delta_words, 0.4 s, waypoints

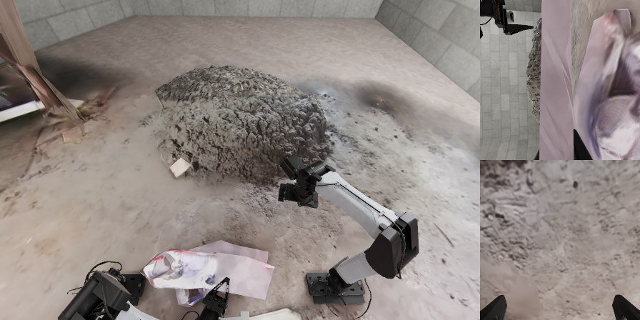R 228 719 362, 5 99 15, 97 -2 -22, 94. L -34 759 88, 43 18 89, -2 98 -18, 15. Camera 872, 1 79 62, 100 -1 0

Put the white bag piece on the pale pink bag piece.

R close 1 L right 2 up 1 near 1 tipaway 0 close 15
